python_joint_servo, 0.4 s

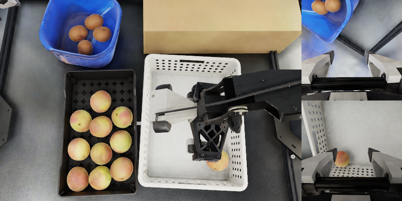R joints 3 -2 24 5 62 6, -40 -109 138, -10 11 -99, 99 -7 -11, 60. L joints 61 -33 47 1 46 124, 246 324 182, 43 -25 -87, -34 85 -41, 61. Camera -127 -1 691, 28 -3 -96, -1 -100 2
right.servo_j([0.060, -0.035, 0.416, 0.094, 1.082, 0.098])
right.gripper.move(0.060)
left.servo_j([1.064, -0.578, 0.827, 0.022, 0.800, 2.171])
left.gripper.move(0.061)

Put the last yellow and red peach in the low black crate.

right.servo_j([0.146, -0.134, 0.578, 0.118, 1.064, 0.144])
right.gripper.move(0.061)
left.gripper.move(0.060)
